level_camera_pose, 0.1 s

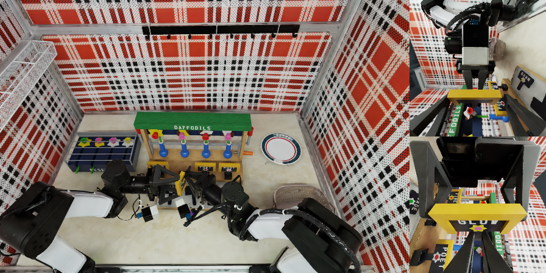R -59 675 398, -76 2 65, -2 -100 2, 13. L -94 678 362, 100 1 -3, -1 100 -5, 93. Camera 877, -1 77 64, 100 1 0
R485669350424502565498400502013 L476669340600501497499600495093

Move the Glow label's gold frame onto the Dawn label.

R485669350424502565498400502000 L478669342600500496500600497093
